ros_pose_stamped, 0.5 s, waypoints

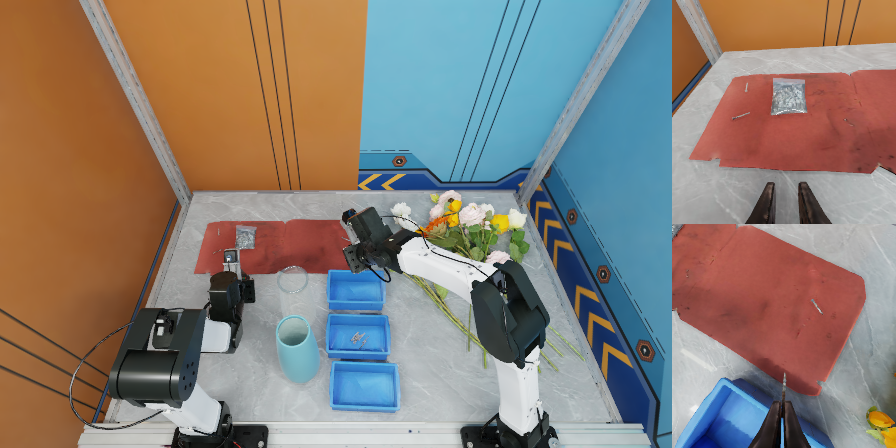R 423 13 108, 50 31 -81, 50 -87 -2, 4. L 383 324 77, 90 14 -42, 12 -99 -9, 17. Camera -121 55 900, 63 1 -77, 0 -100 -1
right_pose: {position: {x: 0.4226, y: 0.0133, z: 0.1077}, orientation: {x: -0.919, y: -0.244, z: -0.298, w: 0.089}}
right_gripper: {position: 0.0035}
left_pose: {position: {x: 0.3833, y: 0.3237, z: 0.0770}, orientation: {x: -0.842, y: -0.026, z: -0.534, w: 0.069}}
left_gripper: {position: 0.0173}

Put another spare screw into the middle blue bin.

right_pose: {position: {x: 0.2526, y: -0.0151, z: 0.1134}, orientation: {x: -0.894, y: -0.354, z: -0.222, w: 0.161}}
right_gripper: {position: 0.0004}
left_pose: {position: {x: 0.3834, y: 0.3237, z: 0.0773}, orientation: {x: -0.842, y: -0.026, z: -0.534, w: 0.069}}
left_gripper: {position: 0.0183}
